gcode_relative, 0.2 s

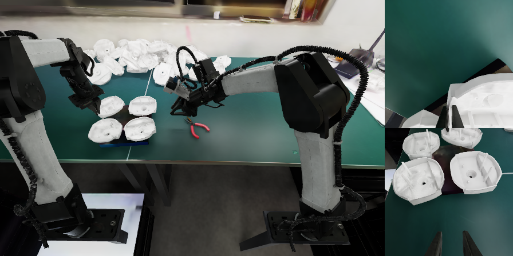R 374 78 86, 3 81 -58, 100 -5 -2, 25. L 380 383 68, -5 -1 -100, 77 -64 -3, 5. Camera -86 3 563, 62 1 -79, 1 -100 0

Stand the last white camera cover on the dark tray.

T1 G91 G1 X0.0 Y0.0 Z0.0 A0.0 B0.0 C0.0 S26.2
T2 G91 G1 X-0.2 Y0.3 Z0.2 A0.0 B-0.1 C0.0 S0.0
